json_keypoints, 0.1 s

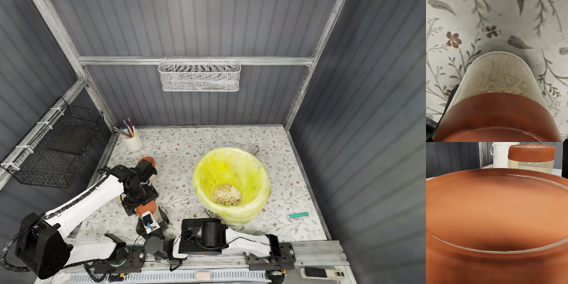R 162 210 45, 89 45 -6, 45 -89 0, 84. L 174 217 114, -1 2 -100, 63 -77 -2, 85. Camera -130 -71 883, 65 -1 -76, -2 -100 0
{"right": {"points": [55.3, 156.0, 51.6, 138.6, 256.6, 44.9, 185.7, 163.6, 45.0]}, "left": {"points": [175.0, 214.7, 233.7, 207.5, 176.3, 112.8, 141.1, 257.7, 114.8]}}

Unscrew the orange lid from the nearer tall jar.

{"right": {"points": [55.0, 156.0, 50.5, 140.6, 251.2, 42.4, 182.3, 170.4, 43.7]}, "left": {"points": [173.8, 218.6, 232.6, 212.3, 196.7, 112.3, 133.1, 240.4, 113.0]}}
